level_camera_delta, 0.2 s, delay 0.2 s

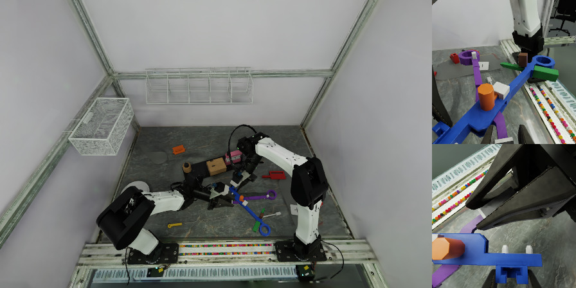R 94 720 347, -45 73 -51, -76 -2 65, 26. L 70 721 279, 96 21 -21, -21 -2 -98, 23. Camera 871, 1 77 64, 100 -1 0

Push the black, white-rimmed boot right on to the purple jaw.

R507503496499498497488 L485502500498501501499
